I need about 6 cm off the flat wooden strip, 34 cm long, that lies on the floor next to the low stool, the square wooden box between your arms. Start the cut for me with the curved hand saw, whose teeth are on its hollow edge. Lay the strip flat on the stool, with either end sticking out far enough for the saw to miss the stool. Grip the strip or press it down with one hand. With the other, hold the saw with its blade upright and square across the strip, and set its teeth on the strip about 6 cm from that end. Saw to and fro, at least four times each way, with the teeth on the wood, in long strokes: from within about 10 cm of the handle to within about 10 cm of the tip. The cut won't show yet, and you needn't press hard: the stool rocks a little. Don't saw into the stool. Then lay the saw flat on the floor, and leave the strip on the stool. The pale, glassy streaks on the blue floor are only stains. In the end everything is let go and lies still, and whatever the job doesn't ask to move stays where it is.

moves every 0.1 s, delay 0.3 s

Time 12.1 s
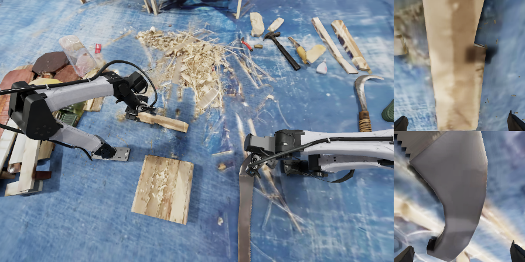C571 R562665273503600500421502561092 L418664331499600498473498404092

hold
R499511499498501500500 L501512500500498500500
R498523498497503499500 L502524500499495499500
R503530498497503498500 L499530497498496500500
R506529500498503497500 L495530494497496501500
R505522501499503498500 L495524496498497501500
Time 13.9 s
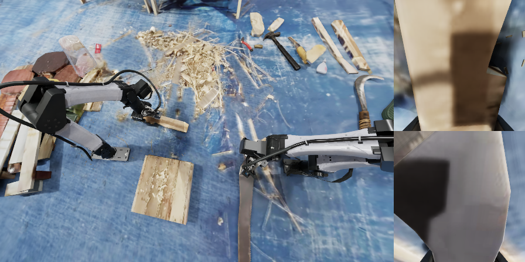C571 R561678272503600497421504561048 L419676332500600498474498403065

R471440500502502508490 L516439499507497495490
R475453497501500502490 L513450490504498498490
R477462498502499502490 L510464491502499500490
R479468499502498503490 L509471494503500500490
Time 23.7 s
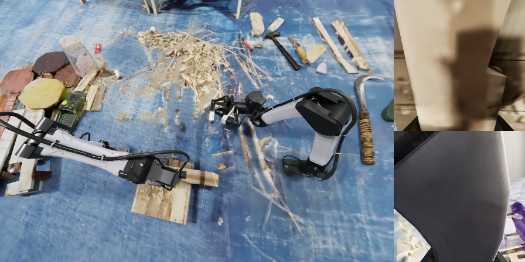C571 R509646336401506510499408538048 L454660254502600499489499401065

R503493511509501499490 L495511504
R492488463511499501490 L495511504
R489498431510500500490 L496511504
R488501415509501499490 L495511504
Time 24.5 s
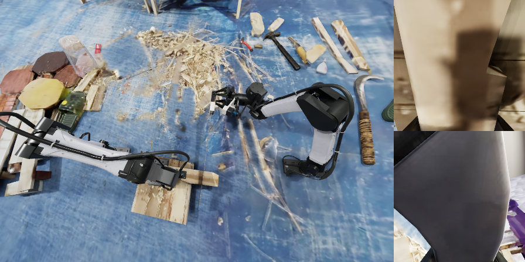C571 R508644334401502510501406535048 L454660254502600499489499401065

R500520424501507496490 L495511504
R501517426501507496490 L495511504
R502521433502503494490 L495511504
R503527438503499492490 L495511504
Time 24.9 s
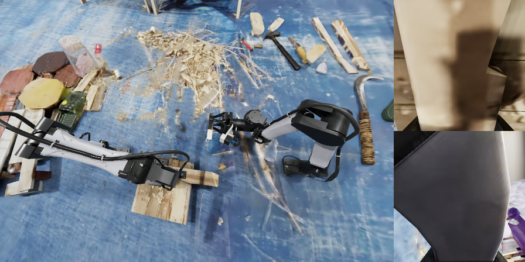C571 R505649303401503510501407536048 L454660254503600499489499401065

R505508489505498497490 L495511504
R506490533507498501490 L495511504
R512497569506499498490 L495511504
R515505582506499496490 L495511504
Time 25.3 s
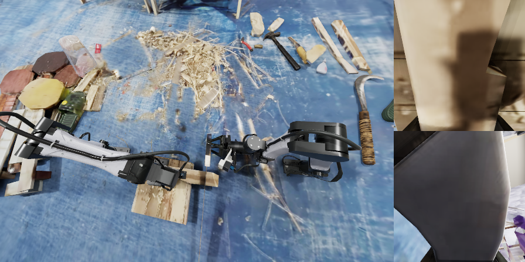C571 R502651282400504506499407536048 L454660254503600499488500401065

R518504582506497495490 L495511504
R517502579507495495490 L495511504
R517501580506495496490 L495511504
R517501582505496497490 L495511504
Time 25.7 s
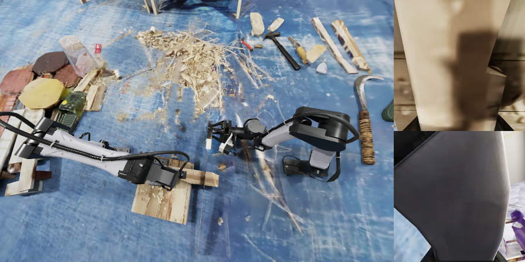C571 R505649305401504510500407536048 L454660254503600499488500401065

R518503582505497497490 L495511504
R518504582505498497490 L495511504
R517501572506500498490 L495511504
R515498564507502498490 L495511504
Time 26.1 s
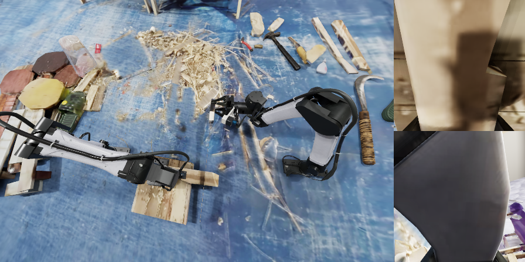C571 R509646335401505510499407537048 L454660254503600499489500401065

R503492510509501499490 L495511504
R492487463511499500490 L495511504
R489497430510500500490 L495511504
R488499415510501499490 L495511504
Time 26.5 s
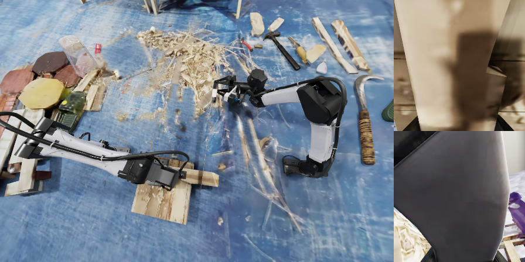C571 R513643360401505514501408539048 L454660254503600499489500401065

R492506414508503499490 L495511504
R497514419506505497490 L495511504
R499521423503507497490 L495511504
R500522423501508497490 L495511504
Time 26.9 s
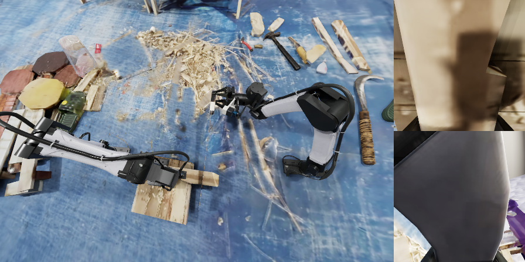C571 R509643338401502511502406535048 L454660254503600499489500401065

R500519424501507496490 L495511504
R500517426501507496490 L495511504
R502520433502503495490 L495511504
R503527438502499493490 L494511504
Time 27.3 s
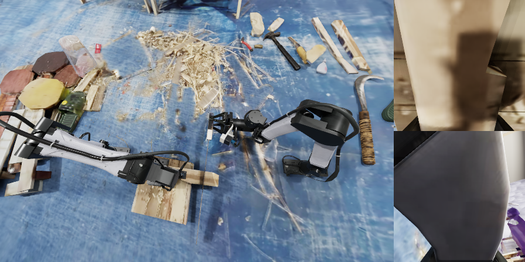C571 R505649307401502510501407535048 L454660254503600499489500401065

R505509489504498496490 L495511504
R506492534506499500490 L495511504
R512497570505500498490 L495511504
R515504583506499496490 L495511504
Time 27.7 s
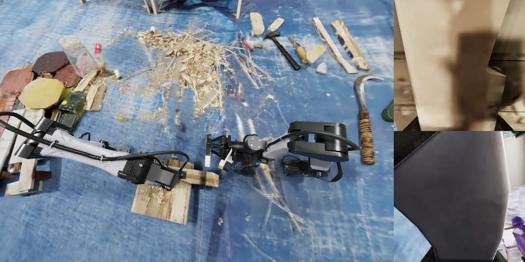C571 R502651281400503506499406535048 L454660254503600499488500401065

R517503583506497495490 L495511504
R517501580507495495490 L494511504
R517500580506495496490 L494511504
R517500581505495497490 L495511504
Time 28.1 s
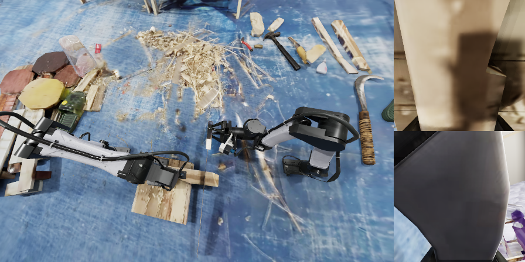C571 R505650305401504510500407537048 L454660254504600499488500401065

R518503581505497497490 L494511504
R518503581505498497490 L495511504
R514499567505498499490 L494511504
R509494555505498501490 L495511504
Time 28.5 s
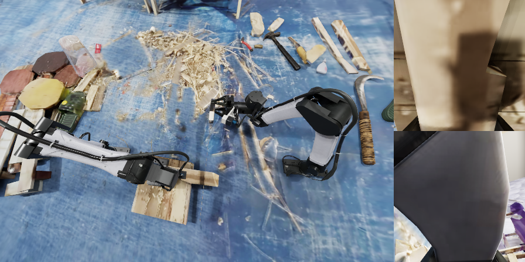C571 R509646336401505510499407538048 L454660254504600499489500401065

R505498529505497500490 L495511504
R503505511504497499490 L495511504
R503511501503497497490 L495511504
R503514500502498497490 L494511504
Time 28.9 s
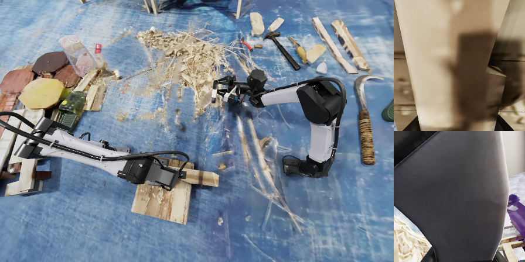C571 R512642359401503512501407537048 L454660254504600499489500401065

R503513500503498497490 L494511504
R504512501503498498490 L495511504
R504512501503498498490 L495511504
R503512500503498497490 L495511504
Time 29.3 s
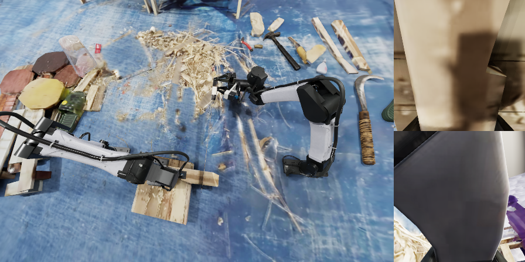C571 R512641361401503511501407537048 L454660254504600499489500401065

R503512500503498498490 L495511504
R504511501503498498490 L494511504
R504511501503498498490 L495511504
R504511500503498498490 L495511504
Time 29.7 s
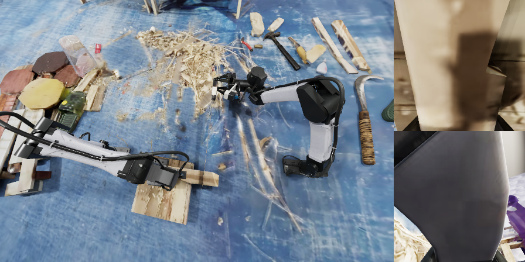C571 R512642361401503511501407537048 L454660254504600499489500401065

R503511500503498498490 L495511504
R503511500503498498490 L495511504
R504511501503498498490 L495511504
R504511501503498498490 L495511504
R504510500503498498490 L495511504
R504511500503498498490 L495511504
R504510501503498498490 L495511504
R504510501503498498490 L495511504
R504510501503498498490 L495511504
R503510500503498498490 L495511504
R504510501503498498490 L495511504
R503510501503499498490 L495511504
R503509501504499498490 L494511504
R503508501504499498490 L495511504
R503508501504499498490 L495511504
R498504476508499498490 L494511504
R493499453512499498490 L495511504
R493504430510501498490 L494511504
R489498417511502500490 L495511504
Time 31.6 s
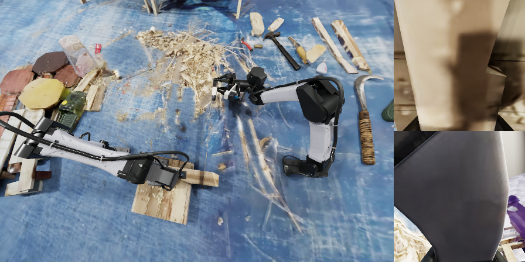C571 R512642360401503511501407538048 L454660254504600499489500401065

R491499413511503500490 L495511504
R496509417508506498490 L495511504
R499517420505507497490 L495511504
R500519422503508497490 L495511504
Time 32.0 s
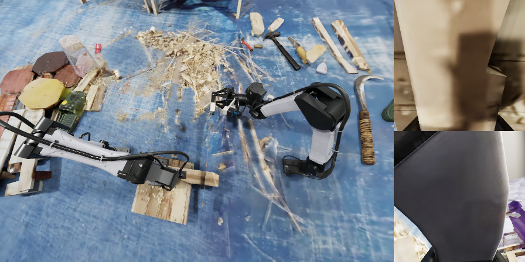C571 R508645334400502508501407536048 L454660254504600499489500401065

R501516424502508497490 L495511504
R501514425502507497490 L494511504
R503520430503503494490 L494511504
R504527436503499492490 L494511504501500503490
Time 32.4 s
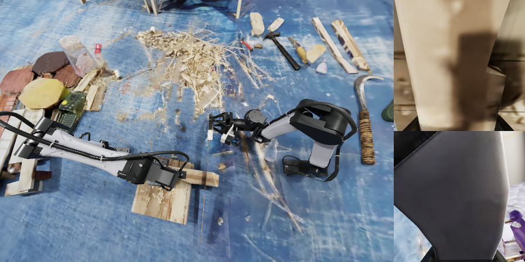C571 R505650303400502508501407536048 L454660254504600499489500401065

R506510487505498496490 L494511504501500503490
R507493531507498500490 L494511504501499503490
R512501567506499497490 L494511504501499503490
R514509581506500495490 L494511504501499503490
